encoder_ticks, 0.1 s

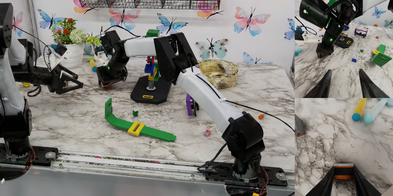R joints 45 159 140 -33 1 1, 461 175 18, 44 45 -78, 70 -71 -1, 43. L joints 14 74 24 2 65 46, 274 221 115, 50 -81 -32, -85 -52 -1, 59. Camera -722 -154 617, 87 12 -48, 14 -99 0
2560,3853,3641,1671,2061,2062,43,2212,2890,2318,2076,2790,2572,59

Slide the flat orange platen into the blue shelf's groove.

2558,3718,3455,1760,1954,1936,32,2230,2830,2276,2004,2817,2625,60
